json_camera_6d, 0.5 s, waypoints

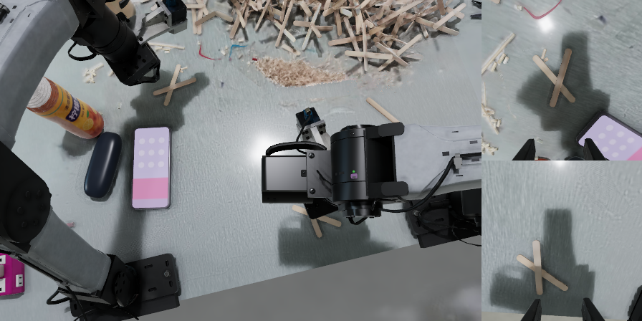R 141 46 603, 10 14 99, 94 -35 -4, 34. L -165 -162 663, 20 15 97, 57 79 -24, 40. Camera 707, -11 -20 -97
{"right": {"position": [0.141, 0.046, 0.603], "rotation": [-0.339, -0.926, 0.166, 0.936, -0.351, -0.043], "gripper": 0.034}, "left": {"position": [-0.165, -0.162, 0.663], "rotation": [0.800, -0.596, -0.074, 0.565, 0.788, -0.243], "gripper": 0.040}}

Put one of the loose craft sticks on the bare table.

{"right": {"position": [0.126, 0.079, 0.628], "rotation": [-0.319, -0.919, 0.231, 0.940, -0.339, -0.048], "gripper": 0.030}, "left": {"position": [-0.146, -0.166, 0.701], "rotation": [0.917, -0.398, -0.043, 0.377, 0.895, -0.239], "gripper": 0.034}}
